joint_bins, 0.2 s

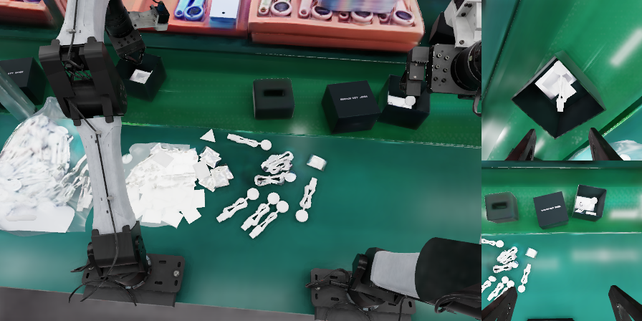R joints -14 77 98 -84 -6 -12, 275 -276 317, 47 0 -88, 0 -100 0, 95. L joints 11 144 147 -84 1 68, 506 328 123, 18 1 -98, -83 -54 -16, 55. Camera -104 2 717, 48 4 -88, 9 -100 0

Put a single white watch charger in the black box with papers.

128 128 128 128 128 128 255 128 130 133 125 128 128 147
